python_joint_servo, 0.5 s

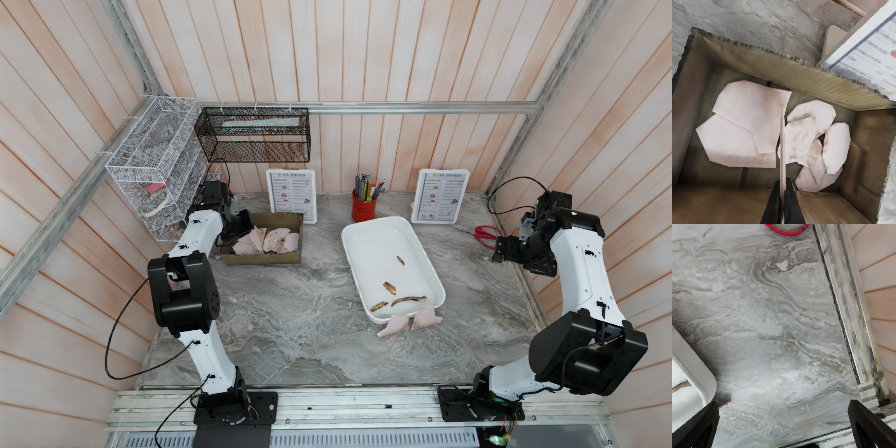R joints -21 87 85 -73 0 0, 294 -415 199, 24 -9 -97, -36 -93 0, 94. L joints 9 111 90 -41 13 -14, 478 335 123, 48 -15 -86, 24 -93 30, 3. Camera -110 52 879, 63 0 -78, -1 -100 -1
right.servo_j([-0.361, 1.513, 1.483, -1.280, 0.007, 0.005])
right.gripper.move(0.094)
left.servo_j([0.149, 1.934, 1.575, -0.721, 0.232, -0.240])
left.gripper.move(0.003)

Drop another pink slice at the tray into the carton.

left.servo_j([0.155, 1.927, 1.573, -0.697, 0.245, -0.227])
left.gripper.move(0.000)
